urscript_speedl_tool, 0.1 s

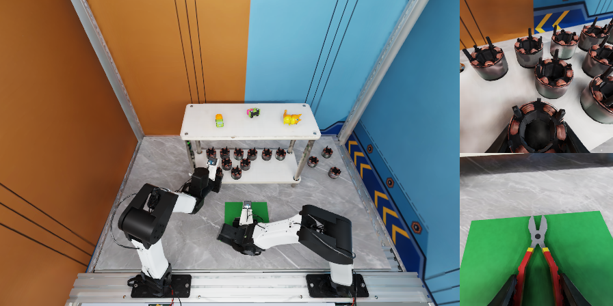R 63 857 370, 6 64 76, 100 0 -8, 46. L -62 793 560, 34 44 83, 92 0 -38, 50. Camera 874, 0 76 66, 100 0 0

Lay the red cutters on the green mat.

speedl(in_tool([0.002, 0.008, 0.002, 0.00, 0.00, 0.00]), a=5) # right
rq_move(68) # right
speedl(in_tool([0.004, -0.001, 0.000, 0.00, 0.00, 0.00]), a=5) # left
rq_move(81) # left
